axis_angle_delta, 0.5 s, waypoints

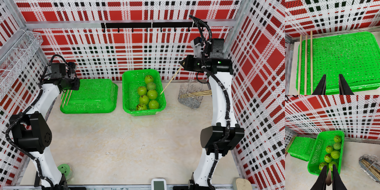R 497 -266 391, 73 45 -52, 27 -88 -38, 8. L 547 324 211, 72 -4 -70, -12 -99 -7, 20. Camera -125 -70 903, 64 0 -77, -1 -100 -1

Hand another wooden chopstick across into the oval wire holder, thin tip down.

right position: -0.5 -12.4 2.0; rotation: -0.72 -0.64 -0.26 22.5; gripper: 0.0
left position: 3.4 7.2 -7.0; rotation: -0.20 0.81 0.55 14.6
